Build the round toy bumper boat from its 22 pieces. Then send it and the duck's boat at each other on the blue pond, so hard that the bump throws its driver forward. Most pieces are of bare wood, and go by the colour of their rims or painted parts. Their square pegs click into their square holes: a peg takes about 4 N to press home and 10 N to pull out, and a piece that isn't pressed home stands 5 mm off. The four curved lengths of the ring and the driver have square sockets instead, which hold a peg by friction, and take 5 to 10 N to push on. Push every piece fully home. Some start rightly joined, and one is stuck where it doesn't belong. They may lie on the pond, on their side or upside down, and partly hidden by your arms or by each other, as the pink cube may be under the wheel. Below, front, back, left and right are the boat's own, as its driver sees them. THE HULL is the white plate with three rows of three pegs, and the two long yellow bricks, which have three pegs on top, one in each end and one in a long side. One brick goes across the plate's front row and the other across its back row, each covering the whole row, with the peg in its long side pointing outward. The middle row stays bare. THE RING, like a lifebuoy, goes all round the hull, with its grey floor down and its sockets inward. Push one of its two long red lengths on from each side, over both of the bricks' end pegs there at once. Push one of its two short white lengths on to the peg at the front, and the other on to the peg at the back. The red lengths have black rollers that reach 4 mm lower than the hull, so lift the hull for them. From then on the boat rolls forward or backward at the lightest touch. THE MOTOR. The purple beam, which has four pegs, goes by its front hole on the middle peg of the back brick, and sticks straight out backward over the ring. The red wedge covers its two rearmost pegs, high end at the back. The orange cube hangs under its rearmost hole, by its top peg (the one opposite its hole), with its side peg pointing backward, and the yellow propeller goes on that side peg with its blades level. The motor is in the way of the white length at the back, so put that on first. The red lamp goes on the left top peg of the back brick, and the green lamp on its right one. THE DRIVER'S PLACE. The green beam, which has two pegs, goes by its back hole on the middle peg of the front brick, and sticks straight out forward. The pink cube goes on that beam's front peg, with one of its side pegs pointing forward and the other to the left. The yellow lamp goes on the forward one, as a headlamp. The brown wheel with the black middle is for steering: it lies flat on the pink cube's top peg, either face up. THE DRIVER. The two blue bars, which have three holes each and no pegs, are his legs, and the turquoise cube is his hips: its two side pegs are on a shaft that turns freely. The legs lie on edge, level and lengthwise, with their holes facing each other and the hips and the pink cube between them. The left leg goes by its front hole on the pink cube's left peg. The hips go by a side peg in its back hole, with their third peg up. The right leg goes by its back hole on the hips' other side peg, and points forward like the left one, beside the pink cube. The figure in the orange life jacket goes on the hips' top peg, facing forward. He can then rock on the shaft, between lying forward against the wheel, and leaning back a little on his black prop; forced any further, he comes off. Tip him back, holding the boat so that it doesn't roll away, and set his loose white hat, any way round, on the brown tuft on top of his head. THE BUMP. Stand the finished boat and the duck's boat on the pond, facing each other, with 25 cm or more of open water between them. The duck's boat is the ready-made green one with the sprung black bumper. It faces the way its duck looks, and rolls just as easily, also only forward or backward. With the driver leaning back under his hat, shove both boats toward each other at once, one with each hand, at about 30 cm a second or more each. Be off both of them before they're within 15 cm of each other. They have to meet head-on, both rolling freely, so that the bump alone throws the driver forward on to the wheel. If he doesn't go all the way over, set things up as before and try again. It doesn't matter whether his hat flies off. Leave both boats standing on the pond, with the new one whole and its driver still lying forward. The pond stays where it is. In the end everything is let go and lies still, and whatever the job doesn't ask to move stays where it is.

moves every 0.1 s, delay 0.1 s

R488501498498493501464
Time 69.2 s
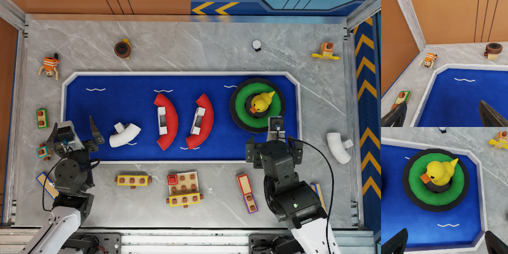C585 R553683261513577562598480505094 L412690273473529592596515523093

R476502495496486501464
R460505490494476502481
R447507486493467502500
R437510479492460503500
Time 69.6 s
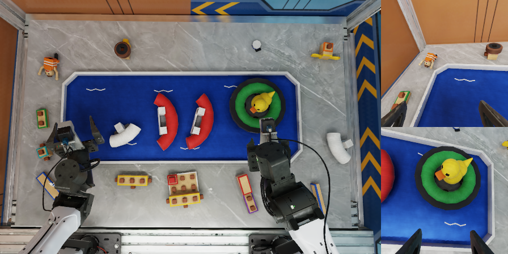C585 R544684259500580560596483522058 L412690273473529592596515523093

R432513474493455504500
R429514466494452505500
R430515461495450506500
R432515456496449507500
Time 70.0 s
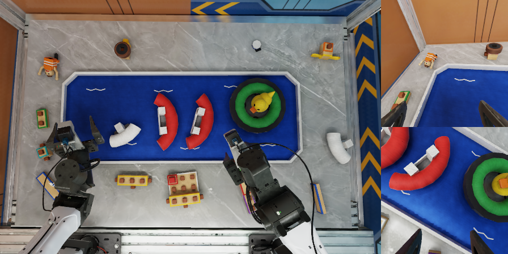C585 R527688251476583550581488558058 L412690273473529592596515523093

R434514453497449509500
R438513448499449511500
R441513443499449512500
R447512440500450514500
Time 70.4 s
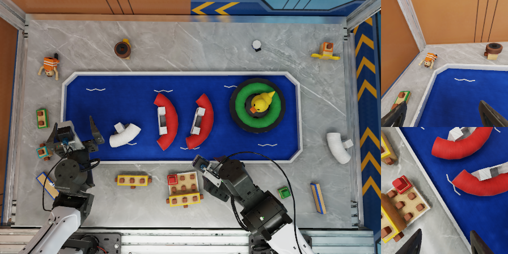C585 R507694234448582524539497592058 L412690273473529592596515523093

R452511439501451516500
R461509445502457516500
R467507450502463515500
R473505465501474513500
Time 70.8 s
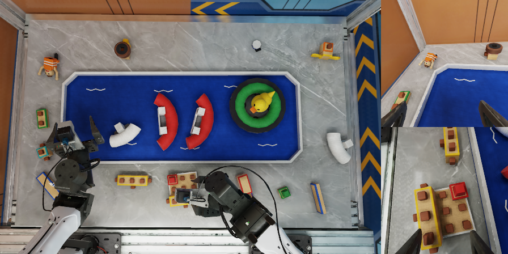C585 R496699217435576498498501600058 L412690273473529592596515523093

R477505477500483510500
R485501490501491507500
R491497498502495505500
R495495499501497504500
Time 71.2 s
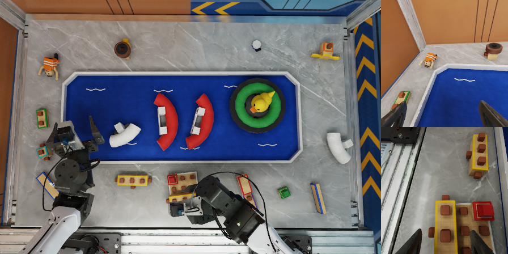C585 R491700213431572491486499599058 L412690273473529592596515523093

R497497498500497503500
R497497497500498503500
R497497496500498502500
R497497496499498502500
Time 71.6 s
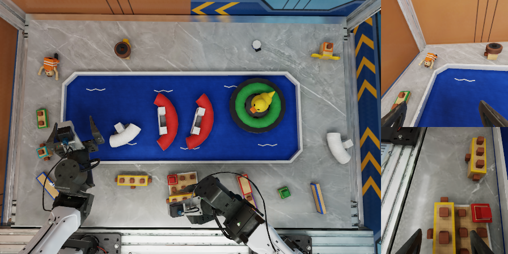C585 R491700213430571491486498599058 L412690273473529592596515523093

R498498497
R498498497499498502500
R498498497499498502500
R498498497
R498498496499498502500
R498498496499498502500
R498498497
R499498497
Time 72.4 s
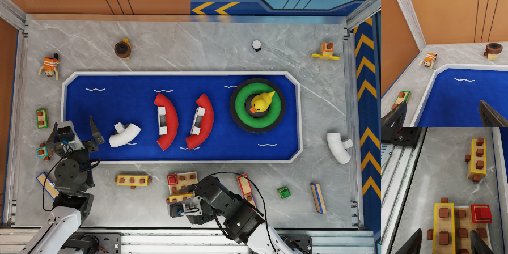C585 R491700213430571491486498599058 L412690273473529592596515523093

R499498497
R499498497
R499498497
R499498497
R499499498
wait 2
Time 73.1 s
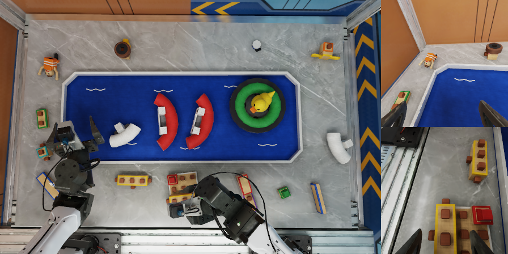C585 R491699212429570490485499599058 L412690273473529592596515523093

hold
hold
R494508497
R490514496
R490515496
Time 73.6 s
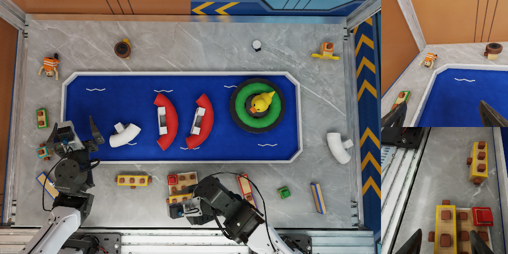C585 R489700211429569489483498598058 L412690273473529592596515523093

R489516499
R489512502
R488511503501503499500
R491510503501503499500
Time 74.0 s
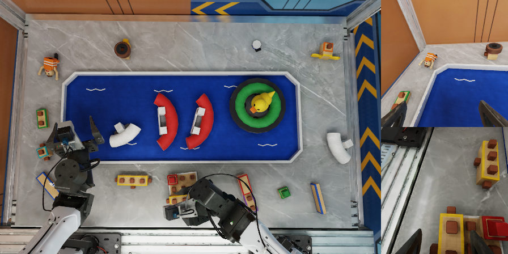C585 R486704210429569487481499598058 L412690273473529592596515523093

R492509505501503499500
R492508506501504499500
R491508505501504499500
R492506505501503499500
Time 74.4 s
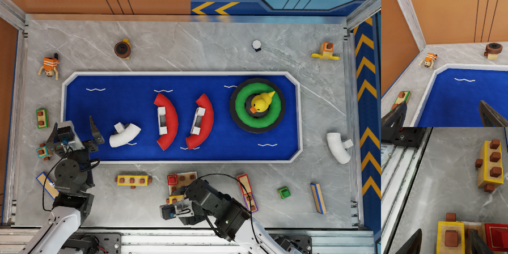C585 R484706210428569487481498598058 L412690273473529592596515523093

R495503505501503499500
R498500506501503499500
R499499506501503499500
R499499506501503499500
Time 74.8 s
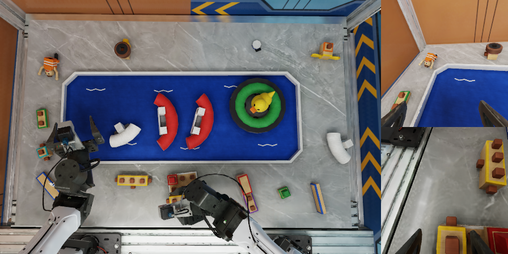C585 R484707209428569487481498598058 L412690273473529592596515523093

R499499506501503499500
R499500506501503499500
R499500506501503499500
R498499505
R498499505
R498499505
R498499505
R498499505
R498499505
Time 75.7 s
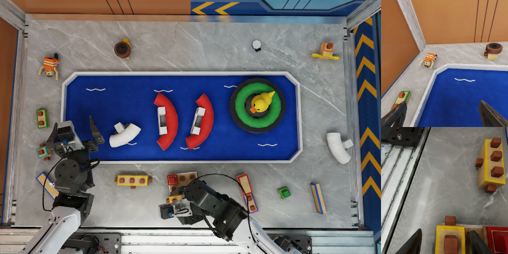C585 R484707210429569489483498598058 L412690273473529592596515523093

R498499504
R499499502
hold
hold
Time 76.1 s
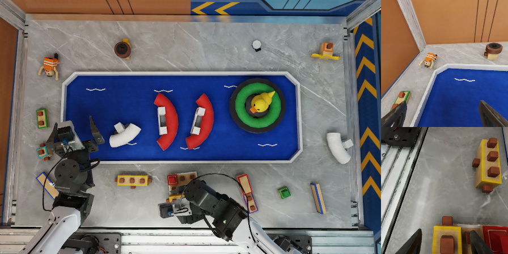C585 R483707211429569490484498599058 L412690273473529592596515523093

R499500501500500500460
R499500501500500500460
R499500501500500500461
R499500500500500500470
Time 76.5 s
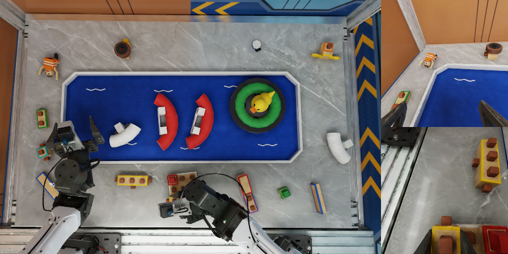C585 R483707211429569490484498599031 L412690273473529592596515523093

R499500500500500500470
R499500500500500500470
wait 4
R500488502501500500490 L513496505500504495460
R500476504503500500490 L525493511500508491460
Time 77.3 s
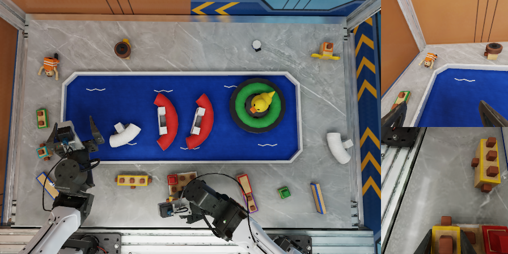C585 R483707211429570490484498599031 L412690273473529592596515523076

R505465514512498496490 L544487516498514482473
R511456522522496494490 L557482519496518476494
R521459532533491487490 L569480514492521469500
R532470536540487479490 L577485506486523465500
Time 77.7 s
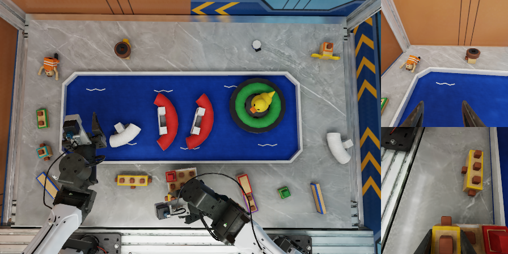C585 R483695216432573499481483597031 L427684279493533594600497508049

R543482538543484471490 L581490494480523463500
R550488539544482465490 L582492484475522462500
R554488537542480462490 L580492472470521462500
R555484537540479461490 L577490464467520463500
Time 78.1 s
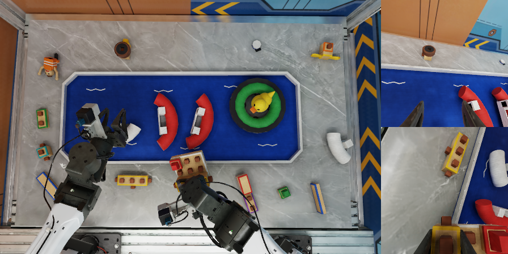C585 R493691228452585522458456579031 L453679278529545585592462489049

R552483533535480463490 L572489454463518464500
R549483528530482465490 L570488448461517466500
R540485521523485470490 L564489441458515469500
R533486517518488476490 L559489437456514472500
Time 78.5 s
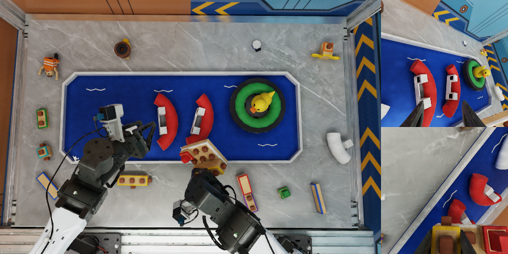C585 R505689236474588539430455556031 L475674265559554560572431492049

R521489511512492485490 L548491440458512477500
R513493506508495491490 L540493445461510482500
R508493503505497496490 L530496463471506487500
R507493502504499497490 L525499478481504491500
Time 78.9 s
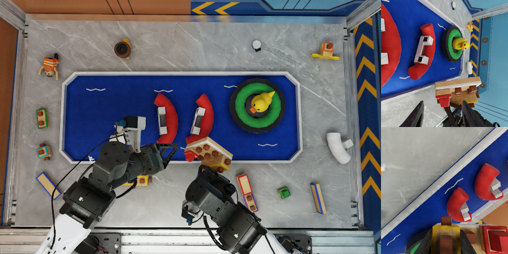C585 R509689238481588544422460548031 L488670250575557533557419511049

R507493502503499498490 L514502490488501495500
R506493502503500498490 L505503496493500498500
R506493502503500499490 L501499499497500499500
R506493501503500499490 L501498499
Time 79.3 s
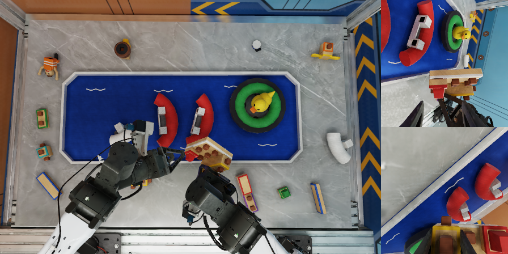C585 R509689238482588544421460547031 L491672247577558528555418517049

R506493502503500499490 L502498498
R506493502503500499490 L502498498
R506493502503500499490 L501498499
R506493501503500499490 L501498499
R506493501503500499490 L501498499
R506494501 L502498498
R505495501 L502498498
R505496501 L501498498
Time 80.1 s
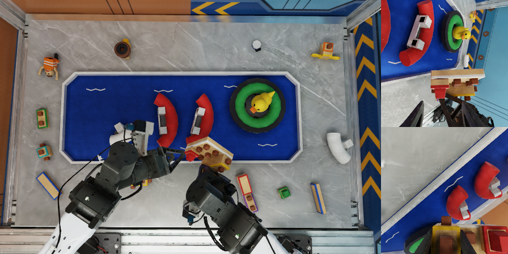C585 R509688238482587545421460547031 L491672247577558528555418517049

R505496500 L501498499
R505496500 L501498499
R505496500 L501498498
R505496501 L502498498
R505496501 L502498498
R504497500 L501498499
R504498499 L501498499
R504498500 L501498499
R504498500 L502498498
R504498500 L501498498
R504498499 L501498499
R504498499 L501498499
R504498499 L502498498
R504498500 L502498498
R504499500 L501498499
R503499500 L501498499
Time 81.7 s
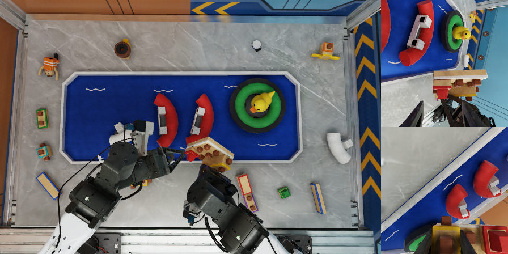C585 R510687238482587546421459546031 L491672247577558528555418517049

R503500499 L501498499
R503500499 L502498498
R503500499 L506504498497500500500
R503500500 L509509498
R503500500 L510511499
R502500500 L510512501
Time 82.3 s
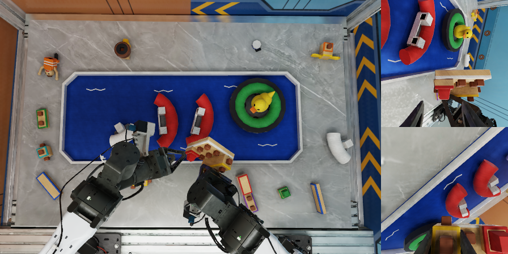C585 R510687238482587546421459546031 L492673247577559526555419519049

R502501499 L507511503
R502501499 L506511503
R502500500 L506511503499499501500
R502501500 L506511502
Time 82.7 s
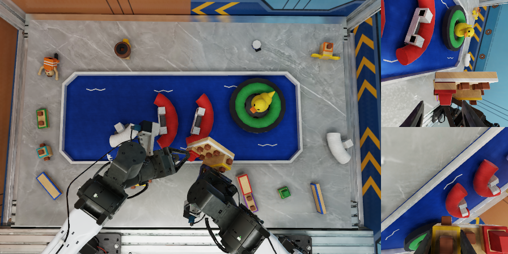C585 R510687238482587546421459546031 L494675247577558525555419519049

R502500500 L504507503
L501501503501500500500
R502501499 L500499503
L500499503
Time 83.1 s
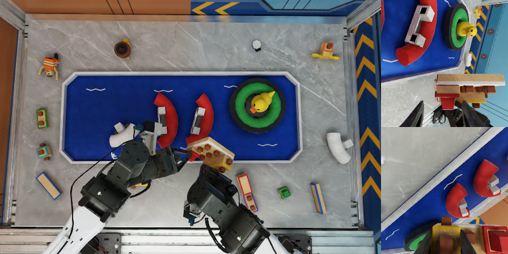C585 R510687238482587546421459546031 L495677247577559525555419520049

L501499502
R502500500 L501498502
R502501500 L501499502
R502501500 L501499502
R502501499 L501499502
L501499502
L501499502
R502501500 L501499501
R502502499
R501502499
R501502499
R501502500
R502502500
R502502500
R501502499
R501502499
R501502499
R502502500
R502502500
R501501500
R501501500
hold
L499498503501499499500
L498496504502497499500
L500497502501499499500
L501499499
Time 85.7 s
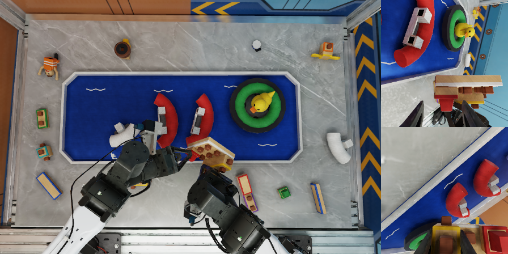C585 R510687238482587546421459546031 L495676248577558526555418518049

L501500498
hold
hold
hold
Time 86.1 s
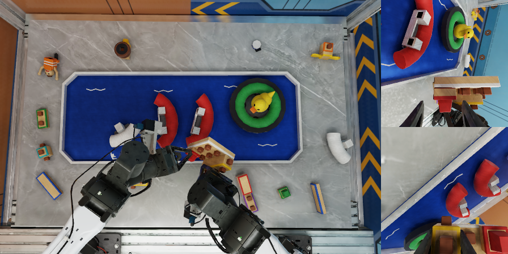C585 R510687238482587546421459546031 L496676248577557527555418518049

hold
L499501499
L499501499
L499501498
L499501498
L499501499
L499501499
L499501499
L499501499
L499501499
L499501498
L499501498
L499501499
L499501499
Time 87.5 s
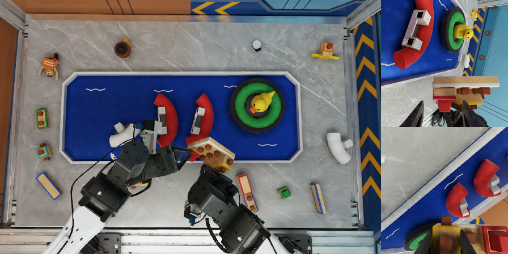C585 R510687238482587546421459546031 L496676248577557527554418519049

L499501499
L499501498
L499501498
L499501498
L499501499
L499501499
L499501499
L504504500
L508507501
L511508502
L510509501
L508508502
L508506503
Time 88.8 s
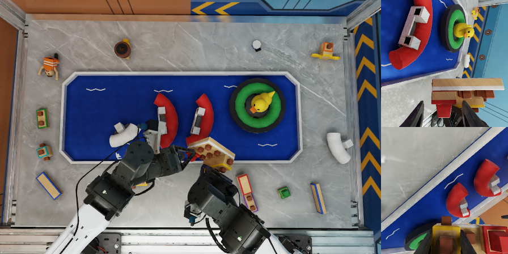C585 R510687238482587546421459546031 L498677248578557526554418519049

L510506504
L509506503
L505503502
L501500501
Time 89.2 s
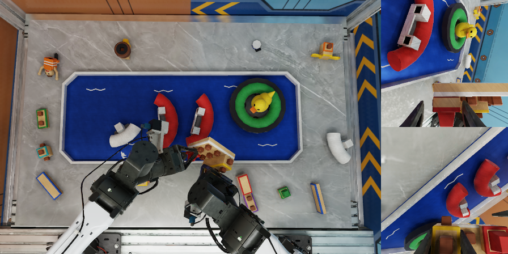C585 R510687238482587546421459546031 L499679248577558526555418519049

hold
hold
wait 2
L501500501500501500460
L501500501500501500460
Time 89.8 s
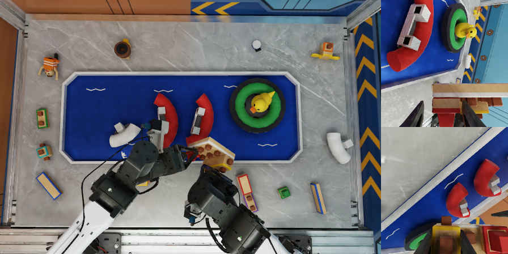C585 R510687238482587546420460545031 L500679249578557526554418519031

L500501500500501500469
L500502500499500501470
L500502500499500501470
L500503500499500501470
